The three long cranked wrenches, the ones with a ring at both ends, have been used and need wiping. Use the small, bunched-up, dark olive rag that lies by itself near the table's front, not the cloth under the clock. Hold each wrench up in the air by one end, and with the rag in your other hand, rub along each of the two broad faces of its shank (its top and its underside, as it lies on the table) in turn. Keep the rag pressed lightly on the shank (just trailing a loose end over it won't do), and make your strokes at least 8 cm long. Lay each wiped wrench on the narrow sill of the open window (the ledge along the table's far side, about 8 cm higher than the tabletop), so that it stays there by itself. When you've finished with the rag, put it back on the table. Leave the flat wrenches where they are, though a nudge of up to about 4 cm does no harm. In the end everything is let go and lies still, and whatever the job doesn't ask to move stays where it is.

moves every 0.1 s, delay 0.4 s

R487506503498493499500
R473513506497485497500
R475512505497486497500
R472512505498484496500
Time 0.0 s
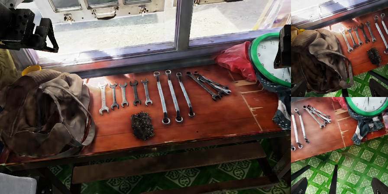C548 R569567323503591540599504483094 L432565349508588547598503479095

R471510506499483495500
R476507504499485495500
R474508504499484495500
R472509506499482494500
R476509504499485495500
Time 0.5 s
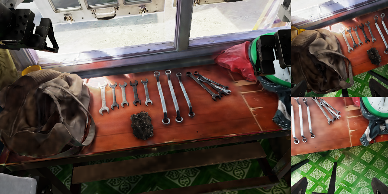C548 R561572325498593536600502499094 L432565349508588547598503479095

R473511505498484495500
R472514507497483495500
R477512506497485495500
R474515507496483495495
R472516507497482495494
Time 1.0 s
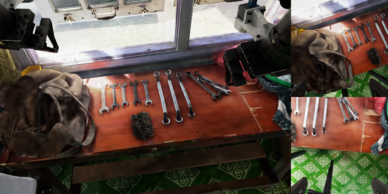C548 R549576327494594532598498522094 L432565349508588547598503479095

R476513505497485495500
R474515506497484495500
R471516507496482495500
R476513506497485496500
R473515506496483495500
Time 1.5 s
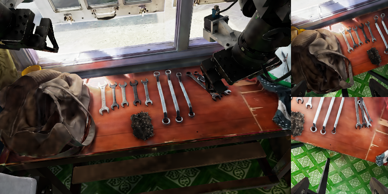C548 R538582330492596527590495543089 L432565349508588547598503479095

R471515507497481495500
R475511505498484496500
R472511507497483496500
R470510508498481496500
R474507507498484497500
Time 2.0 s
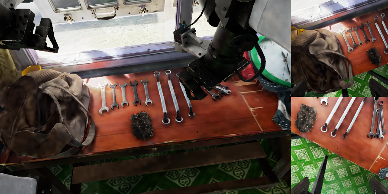C548 R528588332492597521579494560089 L432565349508588547598503479095

R471509507498482496500
R469509508498481496500
R473506507499484497500
R471509507498482497494
R470510507497480496494
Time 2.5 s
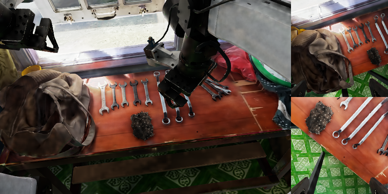C548 R517594334493599514564494577089 L432565349508588547598503479095

R473506506498483497500
R471511504496481496500
R470514503495480496500
R468519504495476495500
R469526501494474494500
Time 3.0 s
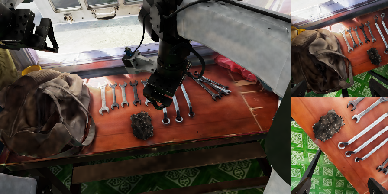C548 R506599338494599510545494589084 L432565349508588547598503479095

R478530499494474494500
R484528500495476495500
R489523500496480497500
R492520499496483498500
R494517498497486498500
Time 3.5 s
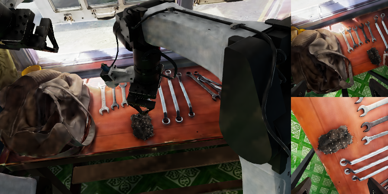C548 R495608341498600504521497598084 L432565349508588547598503479095

R496516496496488498500
R497516494496490498500
R499516493495491498500
R500517492495492497500
R500516491495492497500
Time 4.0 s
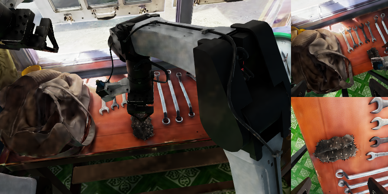C548 R492616343501600501500499600084 L432565349508588547598503479095

R500516491495493497500
R500514491495494497500
R500511491495495498500
R500509491495496498500
R501507490495497498500
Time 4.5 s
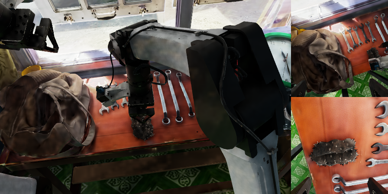C548 R491620344502600500492500600084 L432565349508588547598503479095

R501507490495498498500
R501507490495498498500
R501506491495498498500
R501505491496499498500
R501502494497499499500
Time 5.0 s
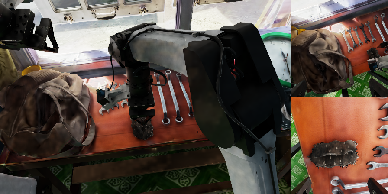C548 R491622344502600500489500599084 L432565349508588547598503479095

R500499496
R500499498
hold
hold
hold
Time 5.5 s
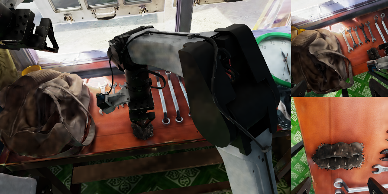C548 R491624342504600497487504599084 L432565349508588547598503479095

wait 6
R499510501
R499518502
R499522502
R498523502
R497520504
R496517504
R496515504
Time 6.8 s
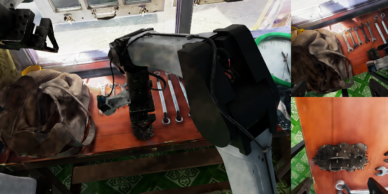C548 R492626341504600495487505599084 L432565349508588547598503479095

R497512503
R498512502
R499512502
R499513501
R499513502
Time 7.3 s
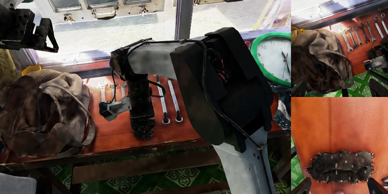C548 R491632341504600495486505599084 L432565349508588547598503479095

R499510502
R499507502
R499505501
R500504500
R500504500
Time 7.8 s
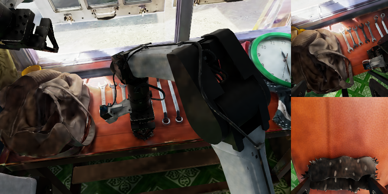C548 R491635341504600496486505599084 L432565349508588547598503479095

R500503500
hold
hold
hold
R500501500500501500460
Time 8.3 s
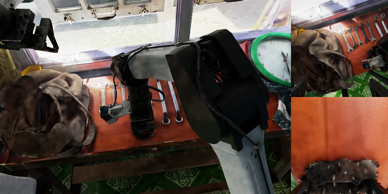C548 R491636341504600496486505599084 L432565349508588547598503479095

R500501500500500500460
R500501500500500500460
R501500501500500500460
R501500501500500500463
R501500500500500500474
R501500500500501500475
